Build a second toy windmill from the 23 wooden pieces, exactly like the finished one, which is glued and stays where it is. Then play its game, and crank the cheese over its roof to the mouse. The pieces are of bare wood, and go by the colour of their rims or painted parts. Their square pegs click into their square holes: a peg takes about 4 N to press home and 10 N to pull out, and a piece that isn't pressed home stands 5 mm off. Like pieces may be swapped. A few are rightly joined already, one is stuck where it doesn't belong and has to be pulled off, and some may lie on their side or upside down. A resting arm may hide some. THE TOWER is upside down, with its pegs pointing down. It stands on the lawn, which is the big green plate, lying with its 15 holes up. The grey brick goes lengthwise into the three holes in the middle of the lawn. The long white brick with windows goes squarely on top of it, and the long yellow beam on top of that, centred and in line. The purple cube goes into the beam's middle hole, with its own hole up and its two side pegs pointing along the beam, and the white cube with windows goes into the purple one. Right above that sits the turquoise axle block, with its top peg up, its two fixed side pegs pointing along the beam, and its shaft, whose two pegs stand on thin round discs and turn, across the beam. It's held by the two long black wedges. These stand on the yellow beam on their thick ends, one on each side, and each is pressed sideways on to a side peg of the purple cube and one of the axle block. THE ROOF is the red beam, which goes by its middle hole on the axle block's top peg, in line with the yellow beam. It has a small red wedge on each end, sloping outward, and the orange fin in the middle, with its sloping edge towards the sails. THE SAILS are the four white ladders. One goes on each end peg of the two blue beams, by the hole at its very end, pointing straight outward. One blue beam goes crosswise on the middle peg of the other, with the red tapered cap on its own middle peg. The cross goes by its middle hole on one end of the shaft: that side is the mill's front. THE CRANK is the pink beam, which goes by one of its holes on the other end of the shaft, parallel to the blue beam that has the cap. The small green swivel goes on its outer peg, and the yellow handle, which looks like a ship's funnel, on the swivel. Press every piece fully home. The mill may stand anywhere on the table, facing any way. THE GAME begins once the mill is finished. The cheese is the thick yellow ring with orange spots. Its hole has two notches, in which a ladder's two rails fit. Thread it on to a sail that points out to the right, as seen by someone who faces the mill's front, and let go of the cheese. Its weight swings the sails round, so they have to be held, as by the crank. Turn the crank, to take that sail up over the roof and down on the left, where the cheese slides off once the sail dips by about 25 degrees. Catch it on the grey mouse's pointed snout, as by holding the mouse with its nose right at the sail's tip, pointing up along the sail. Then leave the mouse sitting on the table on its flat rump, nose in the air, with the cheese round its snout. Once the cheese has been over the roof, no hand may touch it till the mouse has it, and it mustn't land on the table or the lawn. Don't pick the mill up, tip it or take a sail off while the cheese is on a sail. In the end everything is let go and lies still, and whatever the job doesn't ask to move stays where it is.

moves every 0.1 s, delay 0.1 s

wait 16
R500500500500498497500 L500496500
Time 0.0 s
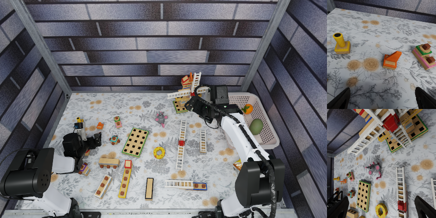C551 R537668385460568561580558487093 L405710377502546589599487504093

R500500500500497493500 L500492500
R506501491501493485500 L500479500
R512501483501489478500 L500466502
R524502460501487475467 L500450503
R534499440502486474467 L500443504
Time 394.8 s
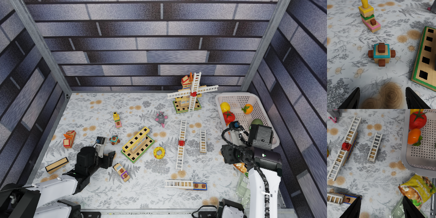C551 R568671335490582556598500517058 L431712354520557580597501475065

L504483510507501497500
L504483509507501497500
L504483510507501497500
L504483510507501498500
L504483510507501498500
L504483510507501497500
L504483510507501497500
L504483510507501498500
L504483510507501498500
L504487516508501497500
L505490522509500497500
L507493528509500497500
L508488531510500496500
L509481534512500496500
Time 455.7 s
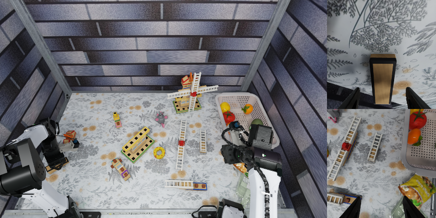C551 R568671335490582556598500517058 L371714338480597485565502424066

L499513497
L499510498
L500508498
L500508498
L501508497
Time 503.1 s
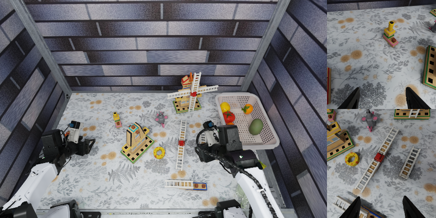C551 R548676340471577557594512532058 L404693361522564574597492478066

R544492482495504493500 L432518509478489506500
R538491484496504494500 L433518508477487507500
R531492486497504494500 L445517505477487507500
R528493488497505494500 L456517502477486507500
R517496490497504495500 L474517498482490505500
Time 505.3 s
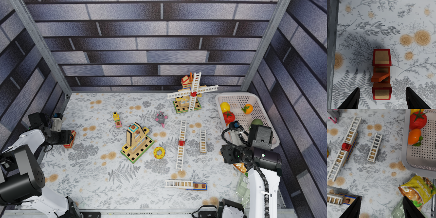C551 R568671335490582557598500517058 L375705368498588548600500504066

R501498498
R501499498
R501499498
R501499498
R501499498 L500509506
R501499498 L499517511501500500500
R501499498 L499521515
R501499498 L499514513503500501500
L498510512504500502500
L498509511504500502500
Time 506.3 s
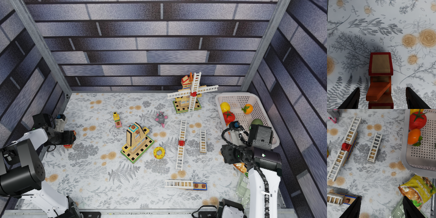C551 R568671335490582556598500517058 L375711372499588548600499504066

L499512509
L500514506
L500512505
L500512505
L500512505
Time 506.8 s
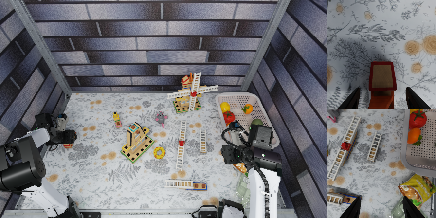C551 R568671335490582556599500517058 L375714375499587549600499504066

L501512504
L500508503
L500505502
L500504501
L500504500
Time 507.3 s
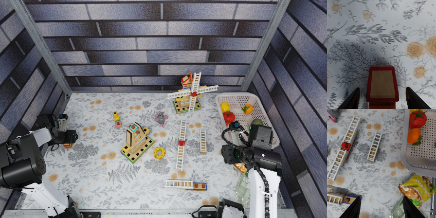C551 R568671335490582556599500517058 L375716376499587549600499504066

L501504500
L501504499
L501505498
L501505498
L501505497
L501505497
L501505497
L501505497
L501505497
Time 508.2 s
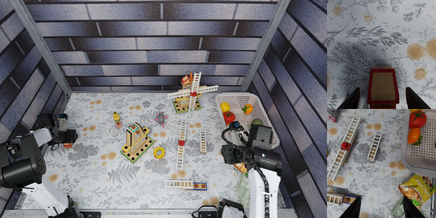C551 R568671335490582556599500517058 L375716377498586550600500504066

L501504498
L500502499
hold
hold
L500501500501500501460
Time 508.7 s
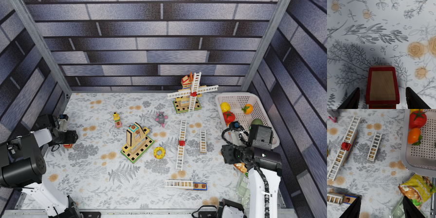C551 R568671335490582556599500517058 L375717376498587550600500504066

L501501500501500501460
L501500500500500500460
L501499500500500500470
L500499500500500500470
L501499500500500500470
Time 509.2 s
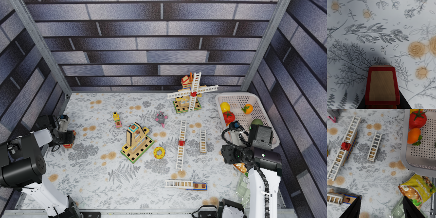C551 R568671335490582556599500517058 L375717376498587550600500504031

L501492500
L501486500
L503473500
L505460500
L527446498501507501490
L547436497503513501490
L568436493502517501490
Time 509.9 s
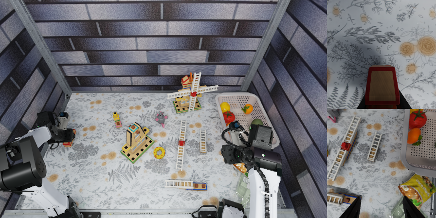C551 R568671335490582556599500517058 L382708375500587549600500499031

L576440489500518500490
L577445487499516500490
L575447485498514499490
L574447483499512500490
L573446483499511500490
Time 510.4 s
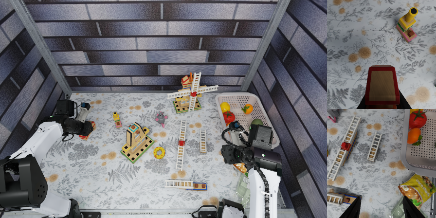C551 R568671335490582556599500517058 L415688373514587547596501472031

L572446482499510500490
L571445483499510500490
L569447483499510500490
L569452483497511501490
L565460484496512501490
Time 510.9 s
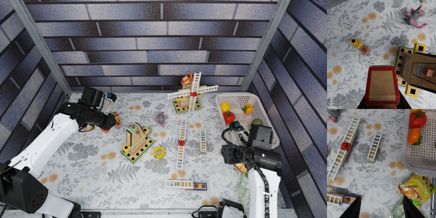C551 R568671335490582556599500517058 L449667370525585546587501451031

L562463483495513502490
L545473485496512502490
L531481486497512502490
L511497488497508503490
L500506492497504502490
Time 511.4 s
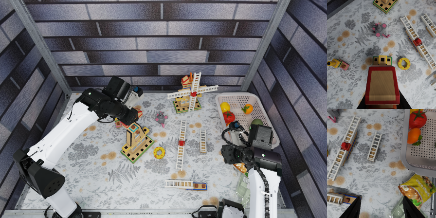C551 R568671335490582556599500517058 L471658366531587538578500437031

L498507495499503501490
L497508496
L499500498
L500492500503502498490
L501486500504502497490
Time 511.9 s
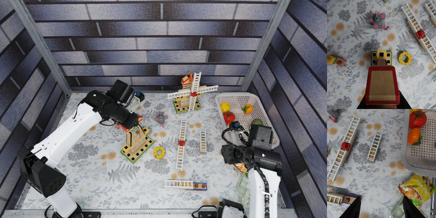C551 R568671335490582556599500517058 L470664365528590534577500437031

L501486500504502497490
L500486500504502497490
L500487500504502497490
L500487499504502498490
L500487499503502498490
L500487499503502498490
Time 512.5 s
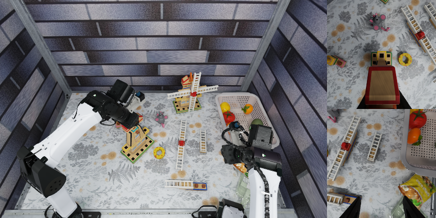C551 R568671335490582556599500517058 L470664365529589534577500437031

L499487499503502498490
L499487499503502498490
L499487499503502498490
L499487499503502498490
L500487499503502498490
L500487498503502498490
L500488498503501498490
L500488498503501498490
L500488498503501498490
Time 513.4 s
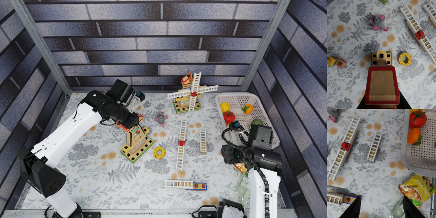C551 R568671335490582556599500517058 L470664365529589534576500435031

L499488499503501498490
L499488499503500498490
L499488499503500498490
L500488498503501498490
L499488499503500497490
L499488499503500498490
L499488499503500498490
L500489499502501498490
L500489499502500498490
L500489499502500498490
L500490499502500498490
L499490499502500498490
L499490499502500498490
L500490498502500498490
L500490498502500498490
L500490498502500498490
L499490499502500498490
L499490499502500498490
L499490499
L500491499
L500491499
L500491498
L500491499
L500491499
L500491499
L499495499502500498490
L499498499502500497490
L499501499502500497490
L499503500502500498490
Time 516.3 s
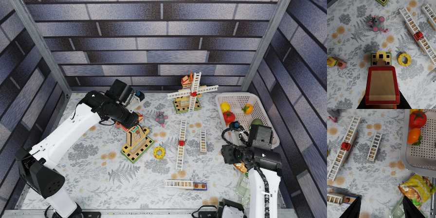C551 R568671335490582556599500517058 L470663364531588535576500435031

L499504501502500498490
L499505501503500498490
L499505501503500498490
L499501501503500498490
L500498503503500498490
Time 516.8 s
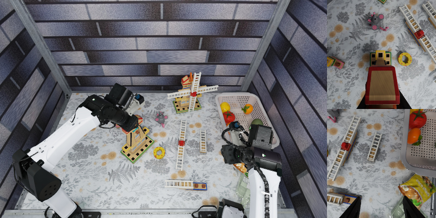C551 R568671335490582556599500517058 L470666364531588536576500435031

L500497502502500498490
L499497501
L499498500
L498498500
L498498500
L498498500
L498498500
L499498500
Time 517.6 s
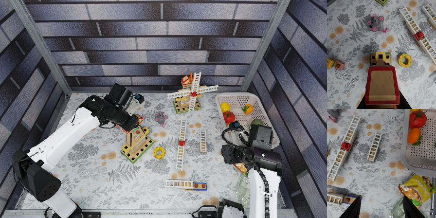C551 R568671335490582556599500517058 L470666364532587537576499435031

L499498500
hold
hold
hold
hold
hold
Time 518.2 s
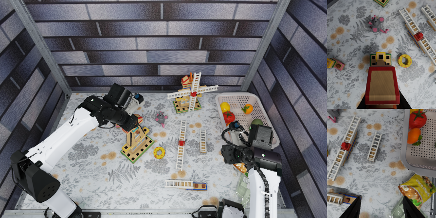C551 R568671335490582556599500517058 L470666364532587537576499435031

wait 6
L500501501
L500502501501500499490
L500502501
hold
L501498501
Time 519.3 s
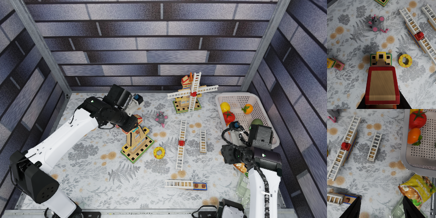C551 R568671335490582556599500517058 L469666364533587537576499435031

L501498501
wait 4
L500501500
L500503501499500501490
L500504501
L500505501
L501506501
L501507501498500502490
L501507501
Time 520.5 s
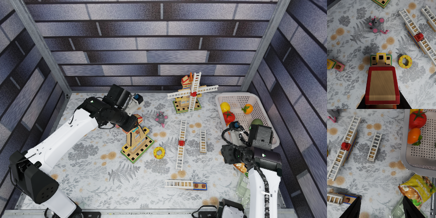C551 R568671335490582556599500517058 L470666365533586538576499435031

L501506501
L501506501
L501506501
L501506501
L501506501
L501506501
L500505501
L499503501
hold
L500498500
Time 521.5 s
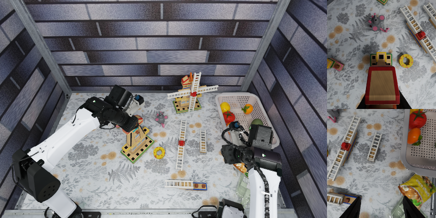C551 R568671335490582556599500517058 L470668365532587537576499435031

L500498500
L500498500
L500498500
L500498500
L500498501
L499498501
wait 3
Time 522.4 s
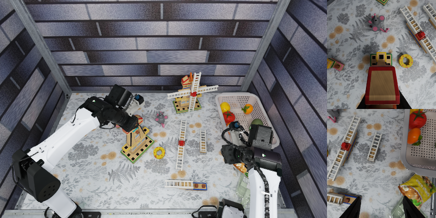C551 R568671335490582556599500517058 L470668365532587537576499435031

L500502500
L500505500
L498512496498500502490
L495518493495500504490
L492525489492500506490
L488531485489499508490
L486538481486499510490
L483544477483499512490
L483542477483500511490
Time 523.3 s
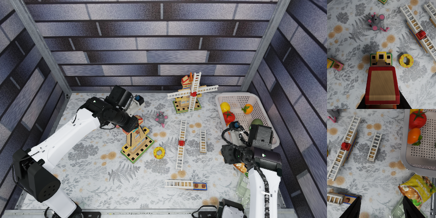C551 R568671335490582556599500517058 L470670365532588536576499435031

L484538478484500511490
L484538477484500511490
L485538476484500511490
L489526483488500507490
L493514489493500504490
L497502495498500501490
L501491500502500498490
L500492499
L500493499
L500493499
L500493499
L500493499
L500493499
L500493499
L501493499
L501493500
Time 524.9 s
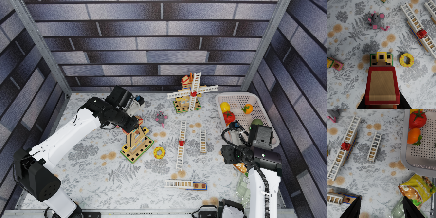C551 R568671335490582556599500517058 L469669365531588536576500435031

L501494500
L501494500
L501494500
L501494500
L501494501
L501494500
L501494500
L501494500
L501495500
L501495500
L501492501
L501490501
L501490501
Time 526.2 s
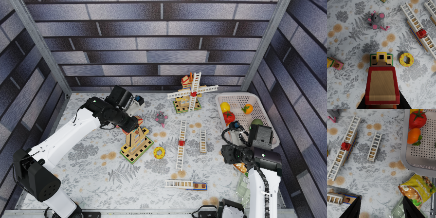C551 R568671335490582556599500517058 L469669364531588535576499435031

L502492502503500498490
L503494503503500498490
L503494503503500498490
L503494504503500498490
L502494504503500498490
L502494504503500498490
L503494503503500498490
L503494503503500498490
L503494503503500498490
L502494504503500498490
L502494504503500498490
L502494504503500498490
L503494503503500498490
L503494503503500498490
L503497503503500498490
L502501504503500498490
L502502504502500498490
L502506504
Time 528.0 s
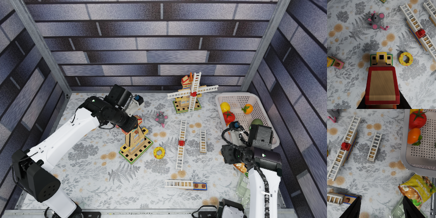C551 R568671335490582556599500517058 L469668364531588536576500435031

L503509503
L503510503
L502507503
L503504503
L502505503501500499527
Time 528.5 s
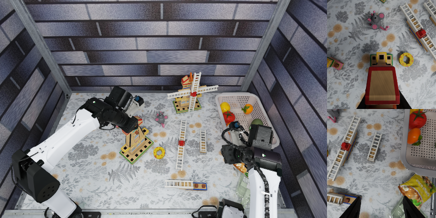C551 R568671335490582556599500517058 L469669364532588536576499435031

L502504502501500499527
L502504502501500499524
L500511499
L499517498496500503500
L499520498495500503500
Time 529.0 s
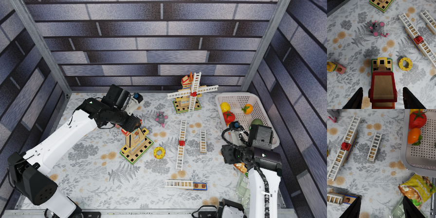C551 R568671335490582556599500517058 L470665366535584541576500435057

L498520498495500504500
L498520498495500504500
L498521497495500504500
L497520497495499504500
L497521498495499504500
L497521498495499504500
L497521498494499504500
L496521497494499504500
L496521497494499504500
L497521497494500504500
L497521497494500504500
L497521497494500504500
L498521496494500504500
L498521496494500504500
L500500500500500500500
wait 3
L501502500
L500501500
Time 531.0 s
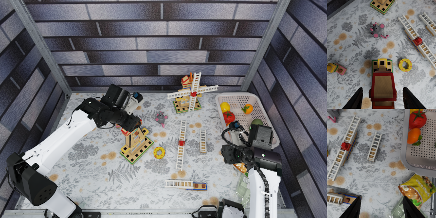C551 R568671335490582556599500517058 L470664366536583542576500435057

L500501500500500500500
L499502500
L499504499
L499504499
L499505499
L499505499
L499505499
L499505499
L499505499
L499505499
L499505499
L499505499
L499505499
L499505499
L499505499
R500500500499496499500 L497500497
R500500500498493497500 L495494494
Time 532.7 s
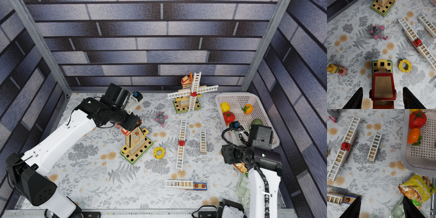C551 R568671335490582556598500517058 L471663366536583543576501435057

R498500499495482493500 L490482489
R497500498492472490500 L485470484
R486507489488461486508 L468468477499495501500
R474515480485453484508 L453475470499490501500
R463524470484453484505 L434493463497485502500
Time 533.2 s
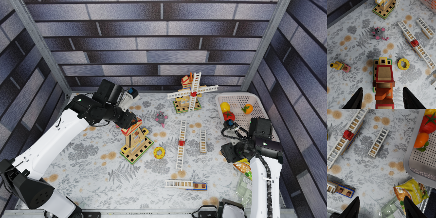C551 R566674335484589543587493548065 L464652362537581547578501437057

R460526466485456483500 L425509461495482503500
R464528465487464484500 L421525462494481503500
R468532465487471485500 L423531464494482503500
R472531466488475486500 L429535466494485502500
R474528469490478486500 L436534468495488502500
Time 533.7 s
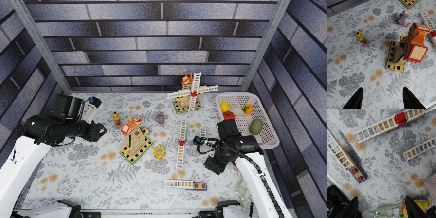C551 R547683325482596521547490588066 L431655347523581554592500461057

R475528471490479486500 L448534472496491501500
R476528473490479485500 L458534475496494501500
R480528477490479485500 L469531480496496500500
R483526481491478486500 L475528485497497500500
R493524487493484489500 L482523489497498500500
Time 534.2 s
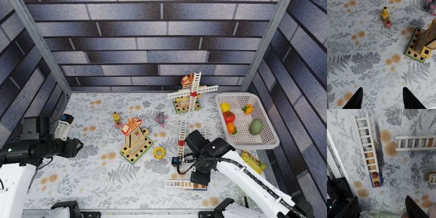C551 R534692316493600504513497599066 L411666337512582556598500478057

R500522492496489492500 L485520492498498500500
R505519495498494494500 L491514495499499499500
R505516496498496495500 L494511497499498499500
R505512496498497496500 L498508499
R505508496499497496500 L500506501
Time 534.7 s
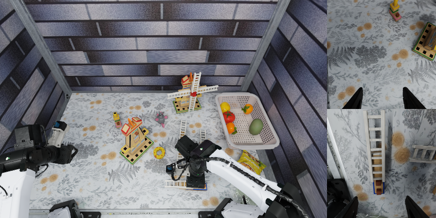C551 R532698315497600501506499600066 L406670334509582557599501483057

R506505495499498496500 L500506501
R507504495498498496500 L500507501
R507504494498498496500 L501507500497501499500
R507504494498498496500 L501507500497501499500
R507504494498498496500 L501507500497501499500
R507504494498498496500 L501507500497501499500
R507504493498498496500 L501507500497501499500
R507504494498498496500 L501506500
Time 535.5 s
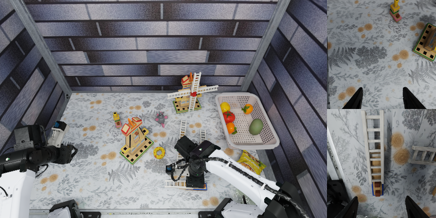C551 R533699315497600502505498600066 L406670335509582557599501483057

R505502495498499497500 L501505499
R505501495498499498500 L500503499
R505501495498499498500 L500503499
R505501495498499498500 L500502500
R505501495498499498500 L500502500
